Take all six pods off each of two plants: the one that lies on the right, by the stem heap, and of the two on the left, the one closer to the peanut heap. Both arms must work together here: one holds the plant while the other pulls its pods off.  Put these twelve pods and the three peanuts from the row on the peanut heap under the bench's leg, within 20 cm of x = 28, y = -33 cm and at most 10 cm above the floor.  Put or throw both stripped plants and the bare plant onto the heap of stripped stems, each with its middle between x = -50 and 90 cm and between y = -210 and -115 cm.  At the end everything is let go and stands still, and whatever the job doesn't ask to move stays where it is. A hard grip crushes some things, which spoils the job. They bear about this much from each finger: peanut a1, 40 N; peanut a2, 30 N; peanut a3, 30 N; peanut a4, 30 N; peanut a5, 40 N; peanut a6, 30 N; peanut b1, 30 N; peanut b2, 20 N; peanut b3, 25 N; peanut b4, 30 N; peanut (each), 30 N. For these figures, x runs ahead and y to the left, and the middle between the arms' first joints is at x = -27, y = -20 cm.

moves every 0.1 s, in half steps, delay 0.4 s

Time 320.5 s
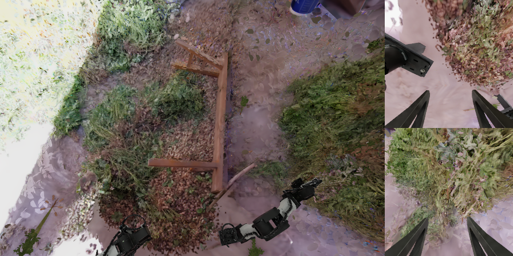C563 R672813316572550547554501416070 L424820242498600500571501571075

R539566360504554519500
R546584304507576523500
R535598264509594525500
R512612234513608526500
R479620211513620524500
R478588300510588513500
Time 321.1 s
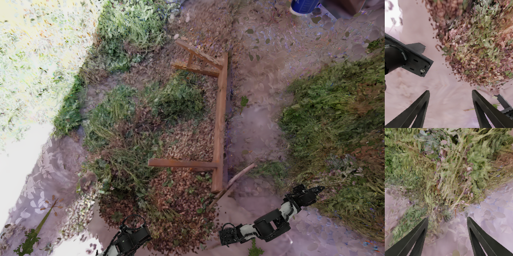C563 R675820302575555536541503409070 L424820242498600500571501571075

R450590297511594511500
R416592282511606509500
R360608239511630511500
R385584303505602511500
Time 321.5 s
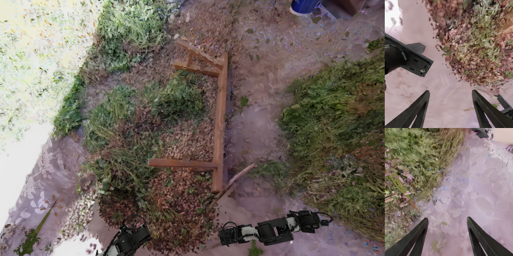C563 R675836260575566497488509401070 L424820242498600500571501571075

R361574332501602508500
R337564349498606504500
R276574334497626506500
R323558382495598507500
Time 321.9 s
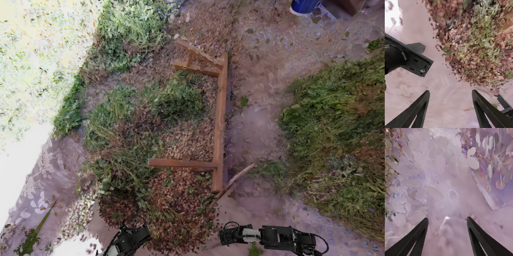C563 R659849225557573464438510422070 L424820242498600500571501571075

R327542417491592505500
R328530437488588503500
R287534444487600508500
R287532464488596513500
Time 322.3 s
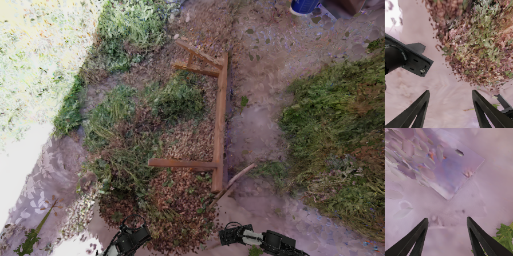C563 R632859201527577442407506465070 L424820242498600500571501571075

R326520487487580510500
R367510498485564508500
R409506503487544508500
R445504501491528507500
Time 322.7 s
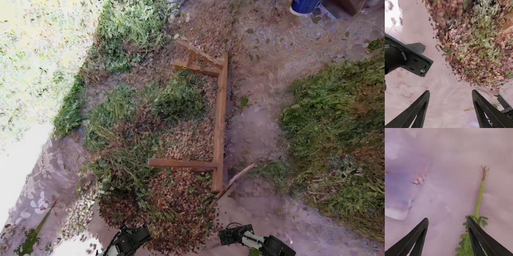C563 R605864191496576435400503509070 L424820242498600500571501571075

R466504500493518507500
R471504503495512507500
R475506503497510510500
R475506505499510510500
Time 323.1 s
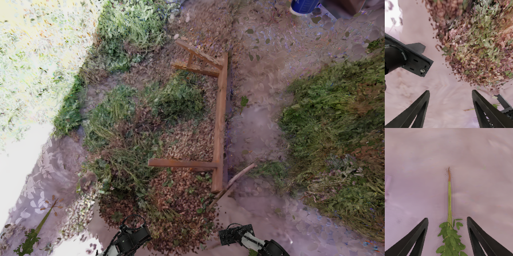C563 R587866190477573436407503537070 L424820242498600500571501571075

R475508505499508510500
R479506504499506508500
R486502502499504506500
R492500501
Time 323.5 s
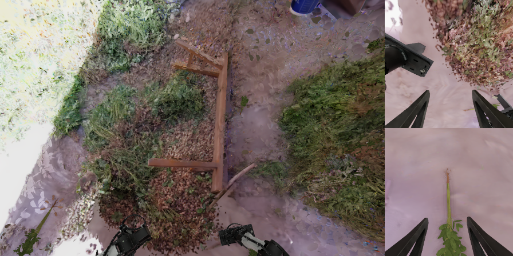C563 R586866189475572435408504539070 L424820242498600500571501571075

hold
hold
hold
hold
